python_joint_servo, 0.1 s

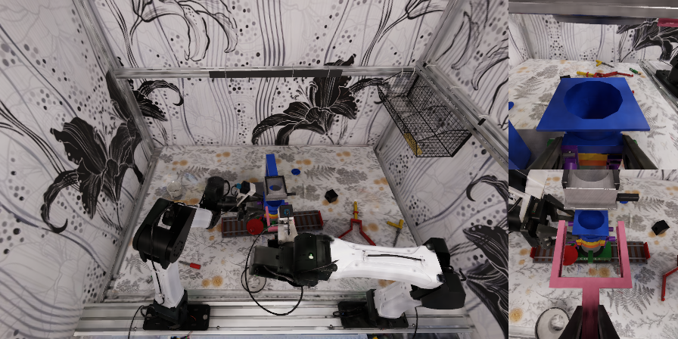R joints 83 90 86 -76 44 74, 156 -21 251, 72 4 -70, 7 -100 1, 15. L joints -18 107 45 43 67 14, 325 31 151, 5 -99 -16, -100 -5 3, 54. Camera -129 58 897, 64 0 -77, -1 -100 -1
right.servo_j([1.446, 1.564, 1.499, -1.329, 0.774, 1.286])
right.gripper.move(0.015)
left.servo_j([-0.309, 1.874, 0.794, 0.746, 1.172, 0.246])
left.gripper.move(0.054)

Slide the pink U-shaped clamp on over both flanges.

right.gripper.move(0.000)
left.servo_j([-0.307, 1.800, 0.821, 0.696, 1.182, 0.236])
left.gripper.move(0.014)
